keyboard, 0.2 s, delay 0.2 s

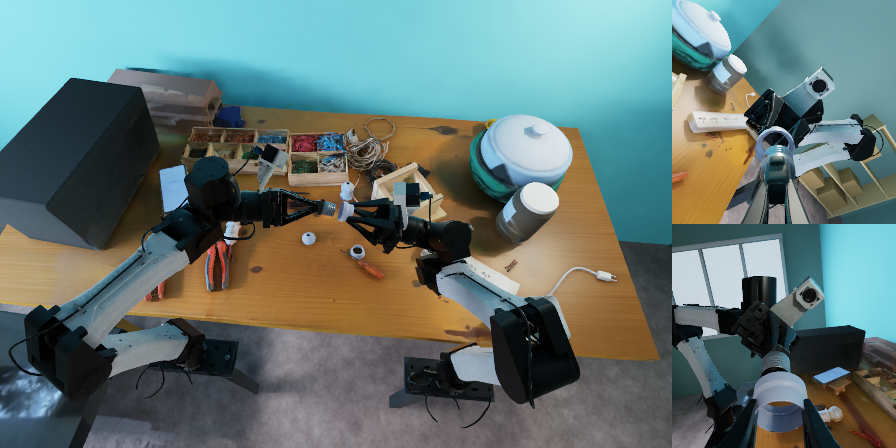R 45 592 368, -96 -26 14, 11 13 99, 32. L -36 574 371, 99 9 7, 12 -76 -65, 12. Camera 935, 2 86 50, 100 -2 0

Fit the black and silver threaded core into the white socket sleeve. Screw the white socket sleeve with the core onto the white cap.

R> x5 L> d1 f1 x6
